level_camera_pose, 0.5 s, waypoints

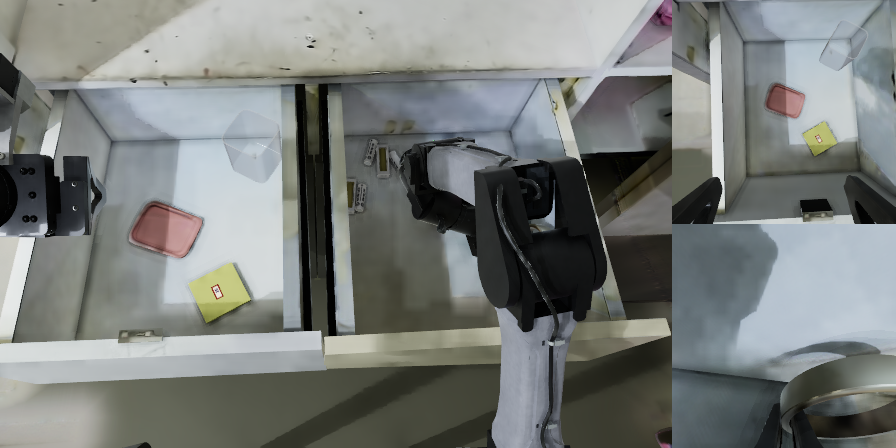R 308 694 305, 89 45 -6, 7 -26 -96, 8. L -275 416 219, 1 88 47, 100 -2 1, 92. Camera 728, 2 91 42, 100 -2 0
R577673326589545494507474404008 L431604305501588547600498501092

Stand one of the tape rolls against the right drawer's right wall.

R579674326591541495507473404000
